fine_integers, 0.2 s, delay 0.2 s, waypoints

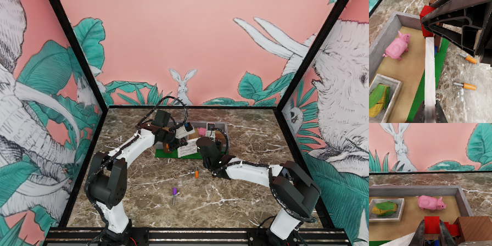R 402 -53 174, 94 -6 -32, -6 -100 1, 18. L 376 56 150, 21 -70 -69, -96 -28 -1, 12. Camera -106 61 884, 64 0 -77, 1 -100 1
40176,-5310,17420,25171,-703,18018,1781,37588,5569,15006,20107,-15217,8723,1184

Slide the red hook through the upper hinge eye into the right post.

40181,-6310,17420,25281,-665,17928,0,37594,4369,15006,20098,-15234,8614,0
